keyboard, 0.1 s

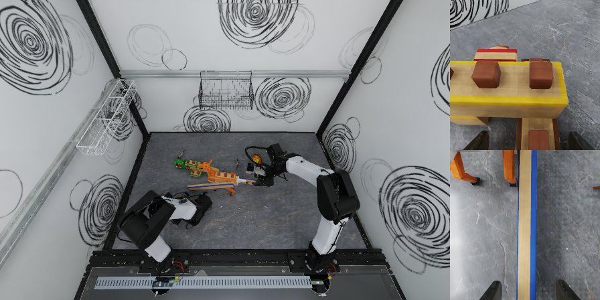R 165 821 479, -51 86 9, 12 -3 99, 46. L -251 858 355, -72 50 47, 55 1 83, 65. Camera 886, 0 77 64, 100 -1 0

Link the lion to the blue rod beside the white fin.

R> a1 f2 z2 L> a2 f1 w1
